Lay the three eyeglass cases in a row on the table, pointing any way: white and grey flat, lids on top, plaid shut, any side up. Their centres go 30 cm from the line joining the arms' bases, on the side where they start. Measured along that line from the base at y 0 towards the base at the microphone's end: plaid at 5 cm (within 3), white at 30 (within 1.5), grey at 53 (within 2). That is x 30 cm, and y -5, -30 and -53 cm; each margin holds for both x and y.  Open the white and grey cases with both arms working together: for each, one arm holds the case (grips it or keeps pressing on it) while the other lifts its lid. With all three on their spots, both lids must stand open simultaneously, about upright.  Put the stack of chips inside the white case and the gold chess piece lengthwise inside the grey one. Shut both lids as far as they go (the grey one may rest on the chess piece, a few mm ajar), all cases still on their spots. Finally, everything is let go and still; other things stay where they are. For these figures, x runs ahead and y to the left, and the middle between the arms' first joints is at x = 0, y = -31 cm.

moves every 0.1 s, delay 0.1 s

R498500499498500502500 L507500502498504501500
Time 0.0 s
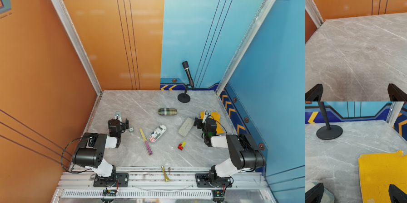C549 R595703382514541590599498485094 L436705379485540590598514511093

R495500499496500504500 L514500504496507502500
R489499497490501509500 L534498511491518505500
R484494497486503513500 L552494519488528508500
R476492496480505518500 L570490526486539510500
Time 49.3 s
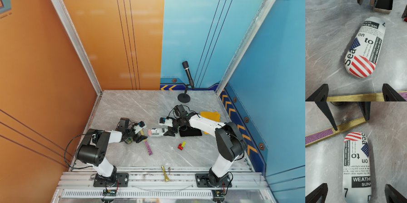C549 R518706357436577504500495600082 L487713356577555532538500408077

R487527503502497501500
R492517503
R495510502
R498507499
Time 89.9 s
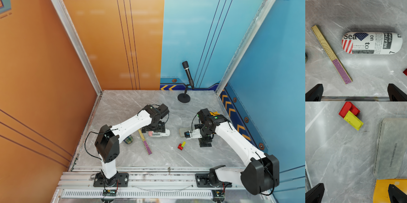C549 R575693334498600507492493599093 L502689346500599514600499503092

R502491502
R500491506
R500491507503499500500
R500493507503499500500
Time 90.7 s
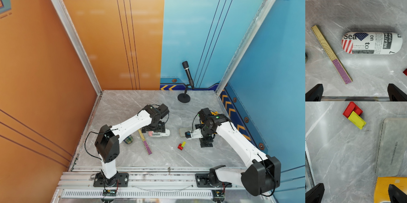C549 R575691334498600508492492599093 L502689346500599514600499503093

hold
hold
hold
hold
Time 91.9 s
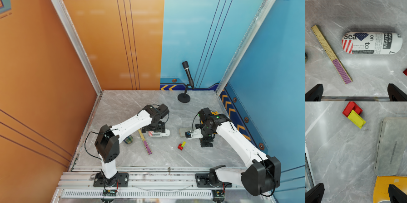C549 R576691334499600508491492599093 L502689346500599514600500503093

hold
hold
hold
hold
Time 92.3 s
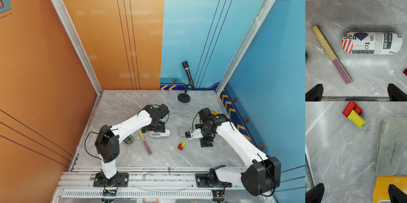C549 R576691334499600508491492599093 L502689346500599514600500503093

done
